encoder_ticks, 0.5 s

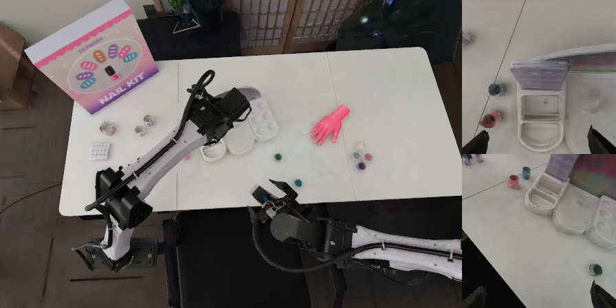R joints 78 84 52 -12 31 11, 166 -34 149, 63 51 -59, 72 -67 20, 91. L joints -44 126 123 -76 -28 -63, 389 129 158, 46 22 -86, 37 -93 -4, 85. Camera 51 46 898, 31 1 -95, 0 -100 -1
2935,3007,2642,1916,2403,2178,91,1543,3483,3449,1185,1729,1337,85

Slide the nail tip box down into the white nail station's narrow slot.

2935,3007,2642,1916,2403,2178,92,1541,3482,3446,1189,1728,1334,85
